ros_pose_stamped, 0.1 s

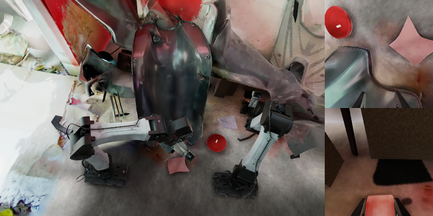R 464 -434 13, 91 -7 -41, -10 -99 -6, 40. L 114 -19 158, 16 -35 -92, -70 62 -35, 40. Camera -198 40 990, 51 2 -86, 8 -100 2
right_pose: {position: {x: 0.4638, y: -0.4343, z: 0.0127}, orientation: {x: 0.838, y: -0.059, z: 0.543, w: 0.002}}
right_gripper: {position: 0.0401}
left_pose: {position: {x: 0.1138, y: -0.0187, z: 0.1582}, orientation: {x: -0.387, y: 0.901, z: -0.194, w: 0.003}}
left_gripper: {position: 0.0399}

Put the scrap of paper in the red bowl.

right_pose: {position: {x: 0.4311, y: -0.4228, z: 0.0083}, orientation: {x: 0.847, y: 0.035, z: 0.529, w: -0.043}}
right_gripper: {position: 0.0363}
left_pose: {position: {x: 0.1138, y: -0.0186, z: 0.1580}, orientation: {x: -0.387, y: 0.901, z: -0.194, w: 0.003}}
left_gripper: {position: 0.0400}
